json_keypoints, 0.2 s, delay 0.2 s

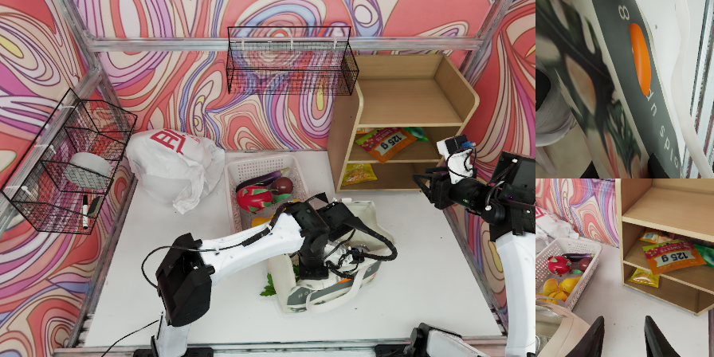R 322 -303 339, 82 38 -43, 42 -91 -1, 34. L 180 -54 138, 2 -17 -99, -100 3 -3, 26. Camera -131 63 872, 65 0 -76, -1 -100 -1
{"right": {"points": [223.7, -349.1, 390.0, 310.8, -279.0, 338.8, 333.3, -327.7, 338.3]}, "left": {"points": [177.4, -34.2, 256.2, 157.5, -53.6, 137.2, 203.1, -55.0, 138.6]}}

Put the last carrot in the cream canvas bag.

{"right": {"points": [224.0, -349.2, 390.0, 311.0, -279.0, 338.8, 333.6, -328.0, 338.3]}, "left": {"points": [180.9, -31.8, 229.7, 165.8, -45.7, 110.4, 198.4, -47.5, 110.9]}}
